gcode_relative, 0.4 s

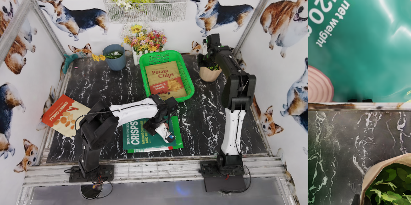R 576 -294 112, 53 1 -85, 2 -100 0, 7. L 184 14 50, -6 8 -100, -71 70 10, 7. Camera -133 23 868, 51 -2 -86, -4 -100 0

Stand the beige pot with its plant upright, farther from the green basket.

T1 G91 G1 X-1.6 Y-0.2 Z5.0 A0.0 B0.2 C0.3 S0.0
T2 G91 G1 X0.4 Y-2.2 Z-21.6 A-0.2 B-0.2 C0.1 S1.6
